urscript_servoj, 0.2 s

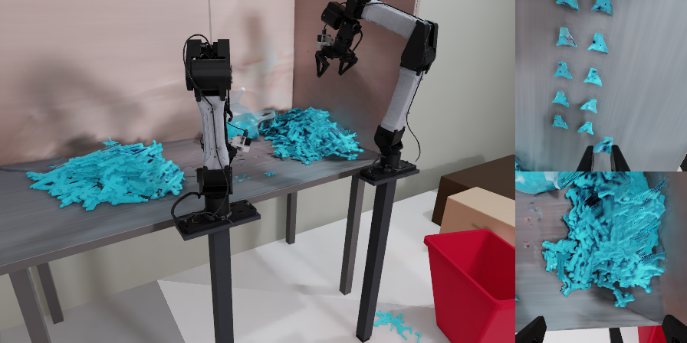R joints 15 77 97 -84 7 14, 272 -258 312, 44 -1 -90, -1 -100 0, 95. L joints -25 75 39 -48 2 54, 190 215 54, 9 -8 -99, -98 -18 -8, 15. Camera -767 620 505, 80 -45 -40, -49 -87 0
servoj([0.2695, 1.3468, 1.6931, -1.4720, 0.1224, 0.2480]) # right
rq_move(0) # right
servoj([-0.4362, 1.3045, 0.6856, -0.8389, 0.0327, 0.9455]) # left
rq_move(214) # left

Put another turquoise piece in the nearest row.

servoj([-0.3876, 1.3394, 0.6225, -0.7636, 0.0048, 1.0214]) # left
rq_move(220) # left
